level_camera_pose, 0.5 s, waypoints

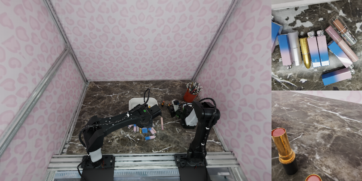R 302 866 527, -51 33 79, 84 0 54, 16. L 65 747 316, 8 97 23, 99 -5 -12, 34. Camera 883, 0 77 63, 100 -1 0
R575716382449533579584500554016 L516687329508597523599495488034

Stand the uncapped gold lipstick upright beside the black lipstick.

R575717382449534579584501554000 L511687324501597523600501493035
